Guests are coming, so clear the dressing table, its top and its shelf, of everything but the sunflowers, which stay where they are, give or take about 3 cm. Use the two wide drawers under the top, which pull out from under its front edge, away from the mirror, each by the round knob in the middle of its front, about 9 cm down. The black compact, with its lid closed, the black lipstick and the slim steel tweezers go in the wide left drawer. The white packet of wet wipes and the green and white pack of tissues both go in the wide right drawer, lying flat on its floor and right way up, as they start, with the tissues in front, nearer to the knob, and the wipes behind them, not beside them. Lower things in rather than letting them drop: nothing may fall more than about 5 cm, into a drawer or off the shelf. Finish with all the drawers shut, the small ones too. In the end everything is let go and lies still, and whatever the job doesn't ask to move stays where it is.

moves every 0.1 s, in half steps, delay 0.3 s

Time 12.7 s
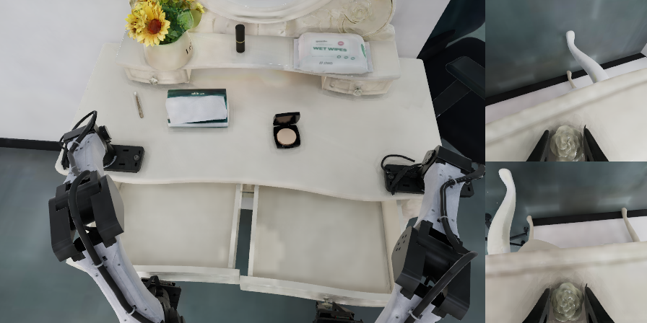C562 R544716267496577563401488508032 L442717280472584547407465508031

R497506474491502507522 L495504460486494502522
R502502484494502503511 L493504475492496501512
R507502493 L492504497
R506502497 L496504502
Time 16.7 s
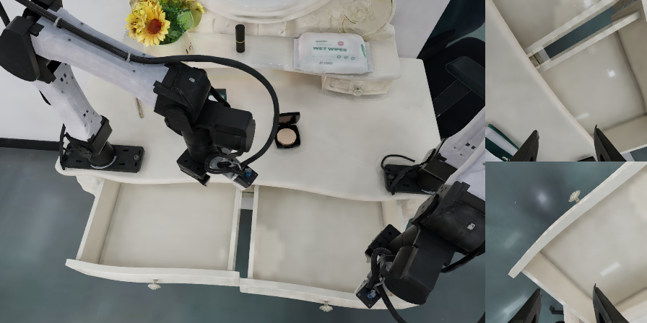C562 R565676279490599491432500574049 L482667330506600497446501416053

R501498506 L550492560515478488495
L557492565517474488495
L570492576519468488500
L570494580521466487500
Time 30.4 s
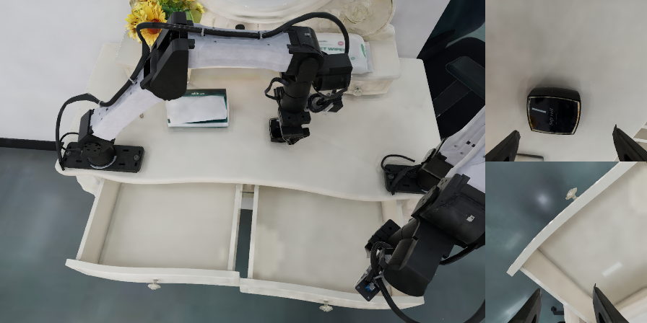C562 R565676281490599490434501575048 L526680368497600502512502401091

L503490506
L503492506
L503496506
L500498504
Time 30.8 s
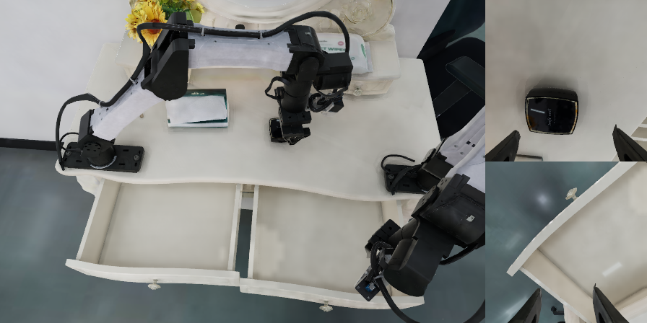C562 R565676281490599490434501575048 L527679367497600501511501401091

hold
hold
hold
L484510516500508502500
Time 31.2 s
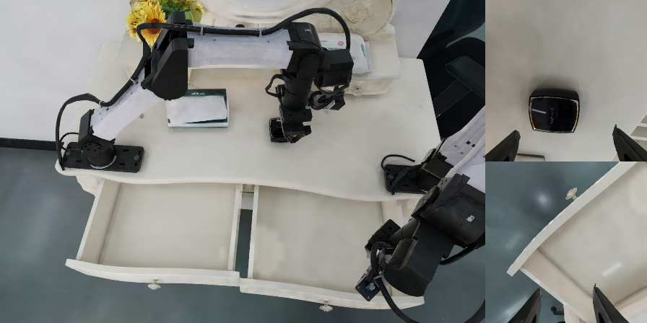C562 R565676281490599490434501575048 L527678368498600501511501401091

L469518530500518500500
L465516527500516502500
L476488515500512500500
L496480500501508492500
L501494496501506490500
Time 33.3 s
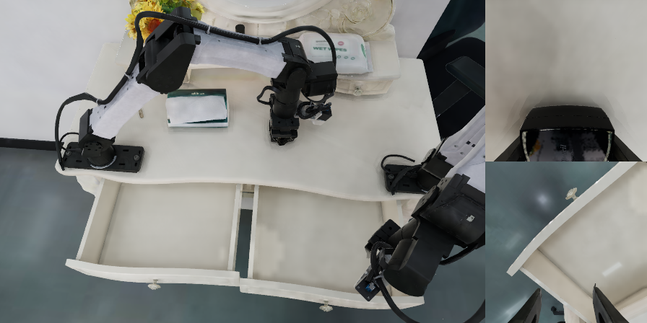C562 R565676281490599490434501575048 L523691372497600500503500400070

L500498502502500500495
L500452502502500500495
L500408502502500500505
L514410502501500494500
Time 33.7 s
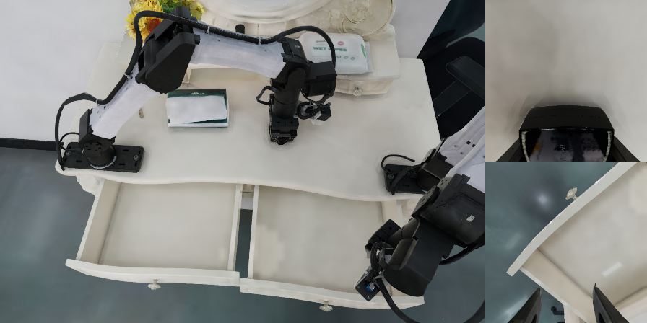C562 R565676281490599490434501575048 L523691372497600500503500400068

L539430503502500482500
L532458502500500484500
L524466499500500488500
L524466499499500488500
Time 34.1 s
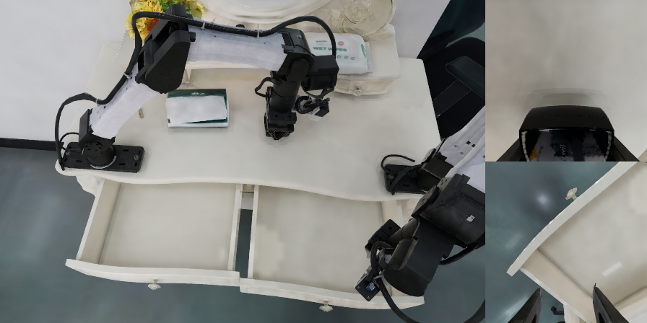C562 R565676281490599490434501575048 L519685372491600500503501400068

L524466499499500488500
L520474500499500490500
L510484497499500494500
L504490498
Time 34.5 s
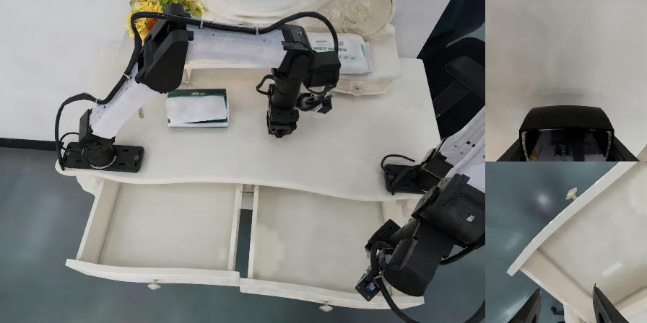C562 R565676281490599490434501575048 L521683373494600501503501400068

L502492498
L502494498
hold
hold
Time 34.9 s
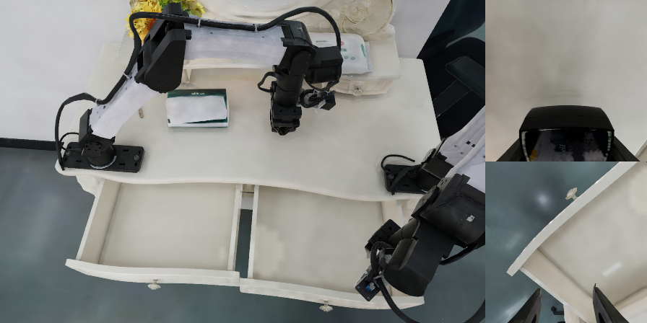C562 R565676281490599490434501575048 L523681373496600501503501400068

hold
R489490524504504503500 L474498483498500500490
R478478547511508505500 L448496468
R468468564513508508500 L424498455498502502490
R469472542509504511500 L441502463
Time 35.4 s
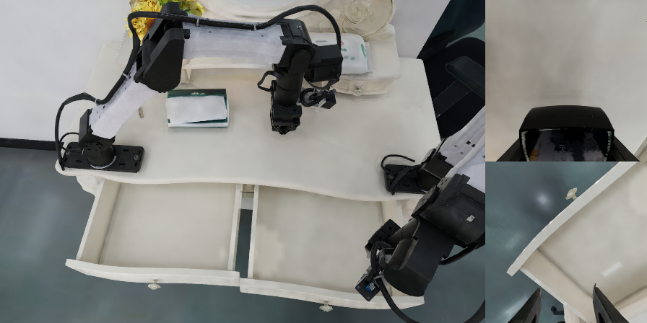C562 R565676281490599490434501575048 L523680373497600501503502400068

R463466541510502513500 L439510463
R460462549512502513500 L431518464499502506490
R453456562514504512500 L414518456499502508490
R461464541510500513500 L437512467
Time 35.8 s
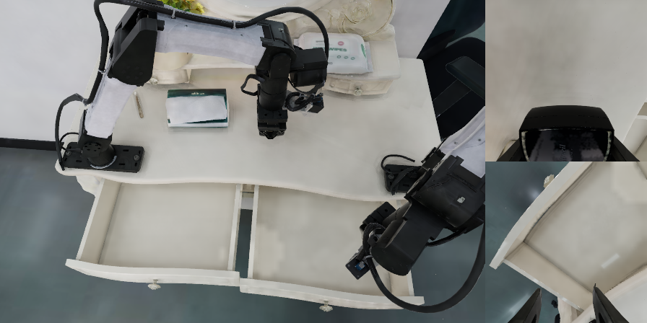C562 R563673290490599498438496579048 L514676367500600502501502400068

R461464543512500513500 L437512467
R462462553514502512500 L431516466499500504490
R456456564516504514500 L414518458499502508490
R461464545512500515500 L438516469499500506490
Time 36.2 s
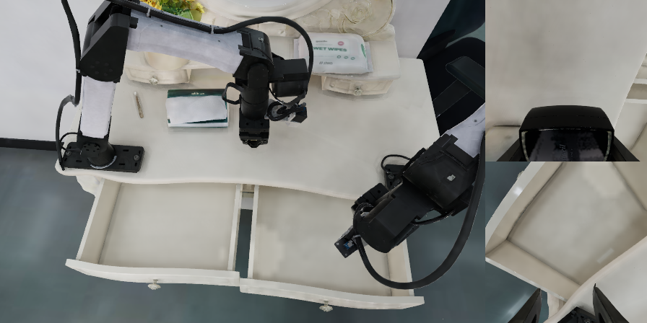C562 R558669299488599504442489581048 L504676360499600501499501400068

R466466547512500515500 L438518469
R467464557514500512500 L429522465499500506490
R464458569516502514500 L414522454499502508490
R468464550514500512500 L439518467
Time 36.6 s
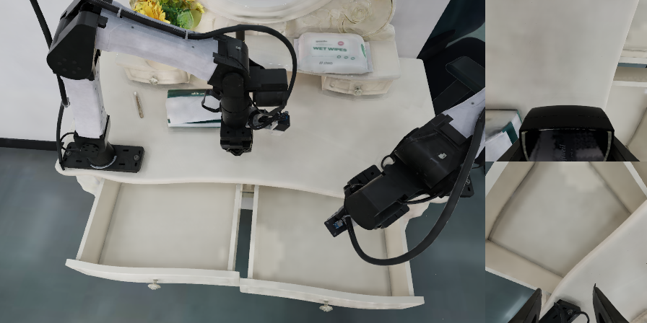C562 R554665308485598511446482582048 L495675355500600501498501400068

R474466552514498512500 L439522467501498506490
R475464560516500514500 L431528464501498508490
R473460572518502516500 L416528456501500508490
R478466553516500512500 L438524471501498506490
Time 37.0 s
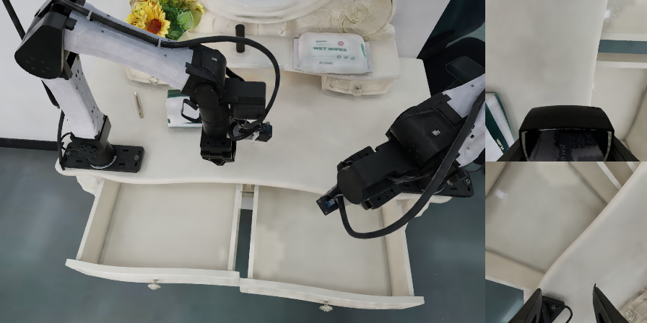C562 R550661317481597517449476583048 L485674348501600501496501400068

R481468555516498512500 L440524471501496506490
R481466561516498514500 L431530466501496508490
R481462575516500518500 L418532456501498510490
R485472554514498514500 L438528471503496508490
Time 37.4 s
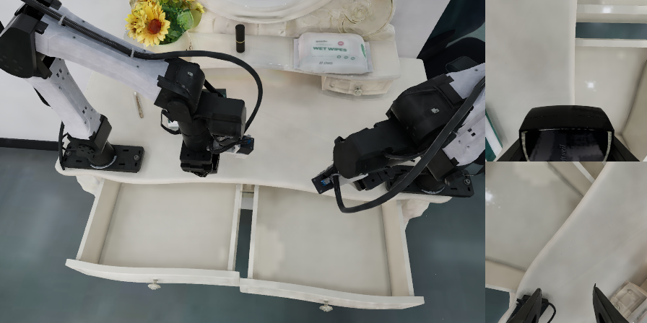C562 R548658327477595523453468582048 L475675341501600501494501400068

R489478554515498510500 L440526471503494508490
R493484559517498510500 L432528468503494508490
R495482573518500512500 L419530462503496508490
R499488555515498508500 L439528477503494508490
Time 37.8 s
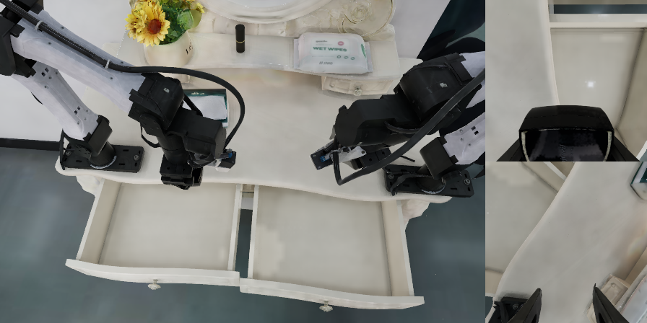C562 R546653336470591528458461582048 L466676334501600500492500400068

R501490554515496506500 L440528475505492507490
R503490560515496508500 L434530470505494507490
R507486572517498510500 L421532464505496507490
R506490550513496506500 L441528481505492507490
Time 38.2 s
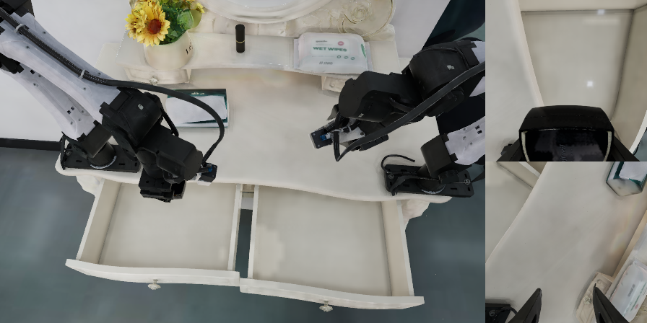C562 R545650346464587534463453580048 L456677326501600499491499400068

R510496547513494504500 L443540483507490507490
R513496555513496506500 L439552479507492507490
R518494562513496510500 L429560479509494507490
R524492562513494510500 L440576491511492507490
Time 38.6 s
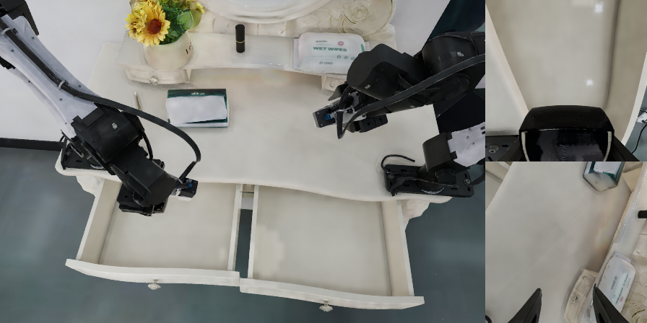C562 R546647356458582540469446578048 L447678319501600498489498401068

R530496559511490509500 L452592502511490507490
R527498553511488507500 L460600515515490510490
R530502549509486507500 L463604527517492510490
R534504546509486509500 L467606528515494510490
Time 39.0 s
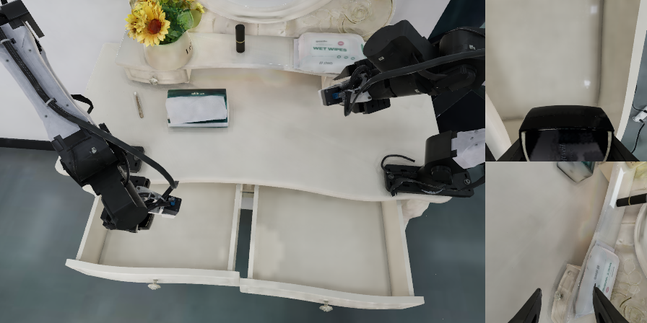C562 R550644368453574548478437575048 L439685311502600495488495401068

R533504540509484509500 L468604532517496510490
R535504536507482509500 L470602538517496510490
R539506535507480509500 L473600540517498508490
R534506528507480509500 L473588542517498508490
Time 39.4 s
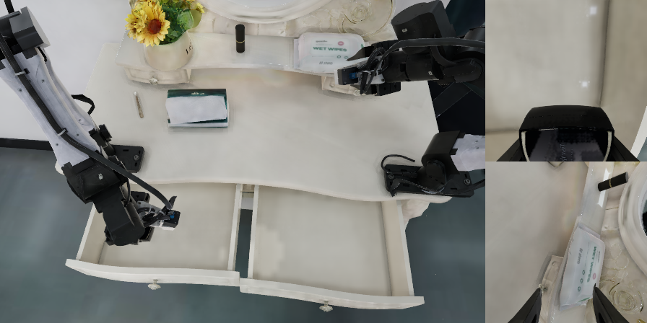C562 R557643380449567554484431571048 L436698309502600494490495401068

R533504524507478511500 L473586546517500510490
R535502526508478513500 L477586545517498508490
R531502522508478513500 L476578547517500508490
R529502525510476513500 L474566550517500510490
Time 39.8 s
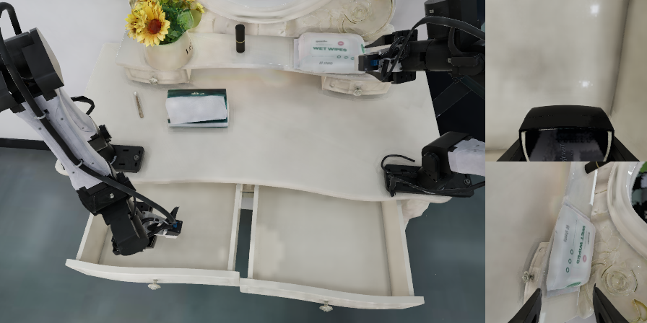C562 R568643388447562557489428568048 L436711308502600495491495401068

R529502525510476515500 L476554547515500508490
R530506527508478513500 L477548545515500508490
R510506513505478511500 L476538547515500508490
R503500510507480509500 L476528547515500508490
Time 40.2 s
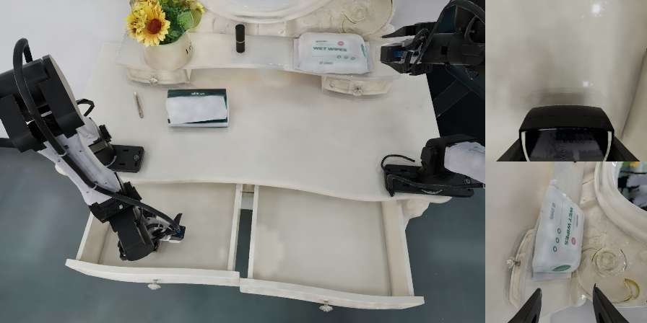C562 R578641395443556560493424564048 L436720308501600495491495400068

R508498513507484509500 L477522543513500506490
R512496517507488509500 L477520543513500506490
R510494515507488507500 L477520543513500506490
R506490513509490507500 L477520543513500506490
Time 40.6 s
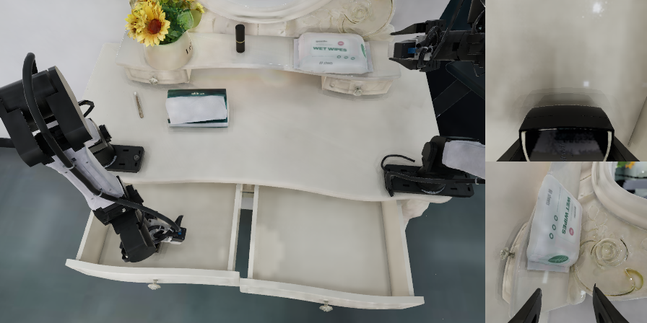C562 R583643398438553558494423563048 L435723308501600496491496400068

R506486513509490507500 L482516534511500507490
R508486515507492505500 L491510521506500503490
R508486515507492505500 L497504508
R508482517509494505500 L499502504
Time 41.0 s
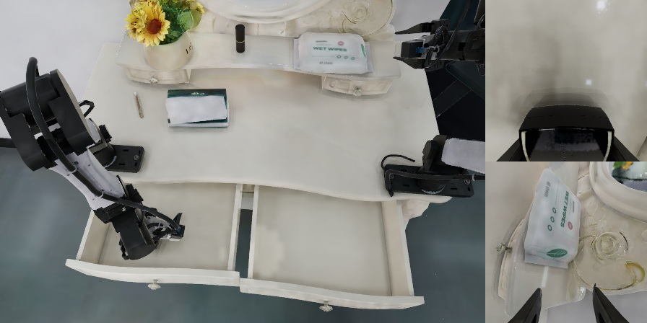C562 R586644400435550557495422562048 L433725312499600500491499400068

R503484512507494505500
R499484510506494503500
R497482510506494503500
R497482510506496503500
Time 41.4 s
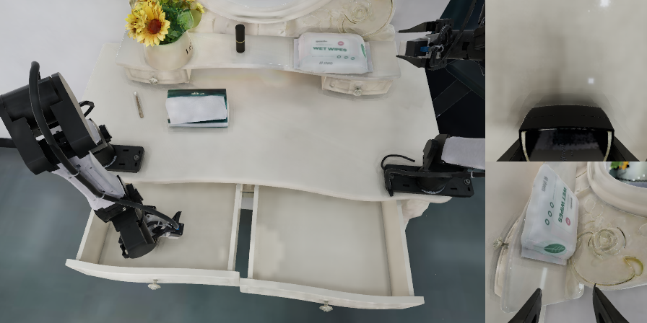C562 R589645401434549557495421562048 L432725313498600501491501400068

R497484508504496503500
R497484508504496501500 L500500502500500500514
R499488508 L500500502500500500512
R499492504 L500500500500500500507
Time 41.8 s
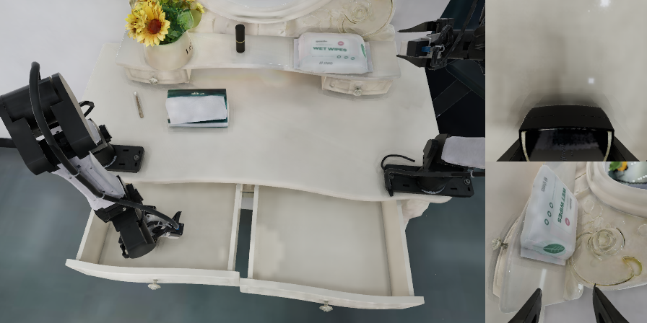C562 R589644402433548557495421561048 L432725314498600501491501400068

hold
hold
hold
hold
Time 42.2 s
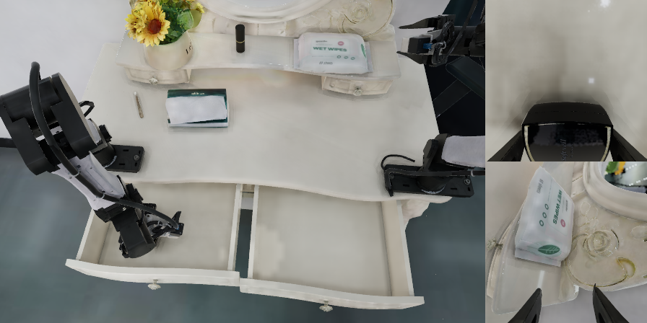C562 R588643403432546556495420560048 L432725314498600502491501400079

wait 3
R498518498514496496495 L502474498
R494536499525492493495 L501450496
R488562487527490493495 L508422485
R485572480525488491500 L517410472491500493500
R487554477515490494500 L520432467489500493500
R487550477511492495500 L526432467489500491500
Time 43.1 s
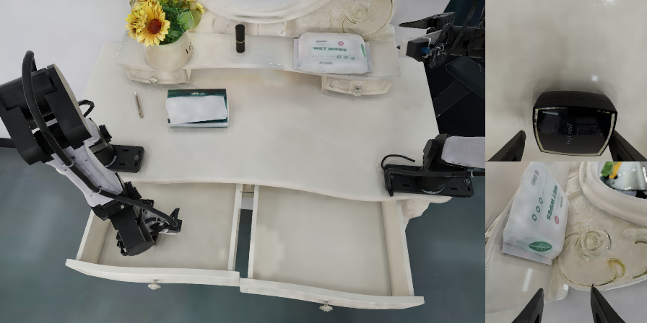C562 R589643405432541561491413548043 L431721316495600506491505400079

R488546481516492496500 L526422479493500495500
R488554481515492494500 L529408476491500493500
R486556482508492497500 L537402471487500492500
R486556484 L535402473487502492500
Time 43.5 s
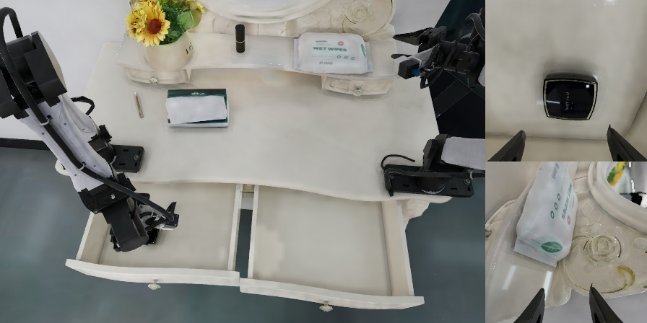C562 R588650404431535563485407535042 L431710316495600506492506401079

R486558484496496500500 L533404478489502491500
R488556483494498501500 L541406487490500487500
R488554483492498501500 L548408500492494485500
R486552484490498501500 L554410509494492481500
